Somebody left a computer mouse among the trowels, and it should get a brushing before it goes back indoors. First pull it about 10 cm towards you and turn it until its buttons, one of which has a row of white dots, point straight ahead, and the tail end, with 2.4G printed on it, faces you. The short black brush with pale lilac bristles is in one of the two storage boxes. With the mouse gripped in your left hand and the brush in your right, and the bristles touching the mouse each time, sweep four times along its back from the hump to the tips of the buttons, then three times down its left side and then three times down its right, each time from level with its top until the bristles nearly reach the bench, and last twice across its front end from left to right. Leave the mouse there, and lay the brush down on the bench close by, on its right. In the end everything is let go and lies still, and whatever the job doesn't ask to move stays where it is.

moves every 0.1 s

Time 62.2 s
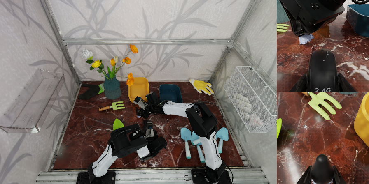C549 R497715389440575528549506587035 L509722363493529595600498508051

R504504494497498498490 L499502500
R503503495497498498490 L499502500
R503503495497498499490 L499502500
R504502496497498499490 L499502500
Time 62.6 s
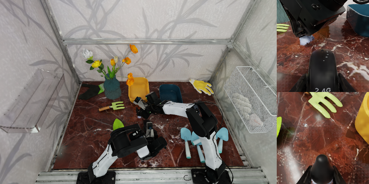C549 R498715388441576527548507587035 L509722363493529595600498508051

R503502496 L499502500
R502501497 L499502500
L499502500
L499502500
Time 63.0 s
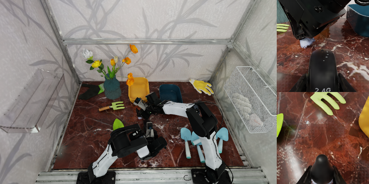C549 R498716387441577524547508588035 L509722363493529595600498508051

R500498502 L499502500
R500499502 L499502500
L499502500
L499502500
